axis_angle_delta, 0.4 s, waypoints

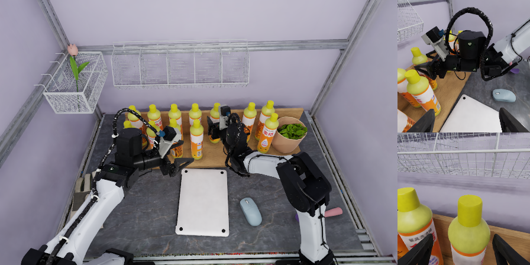R 533 -26 208, 95 30 -4, 30 -95 -1, 73. L 302 95 291, 42 -86 -29, -90 -44 1, 76. Camera -118 55 898, 64 -1 -77, -1 -100 0

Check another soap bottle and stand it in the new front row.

right position: 3.0 0.5 -3.4; rotation: -0.49 0.87 -0.10 4.9; gripper: 7.3
left position: 0.0 0.0 0.0; rotation: -0.30 0.67 -0.68 0.1; gripper: 7.5
